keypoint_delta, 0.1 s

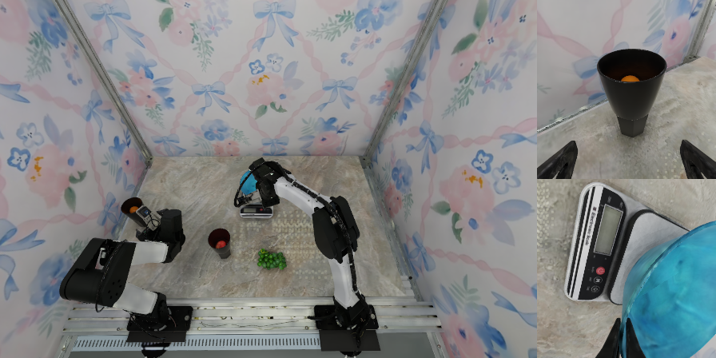R -11 784 534, -12 92 37, -31 -39 87, 5. L -457 793 427, -80 28 53, 55 1 83, 92. Camera 885, 0 78 63, 100 0 0

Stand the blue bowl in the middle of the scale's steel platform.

R495494503491495511495497501 L500500500502500504498500496
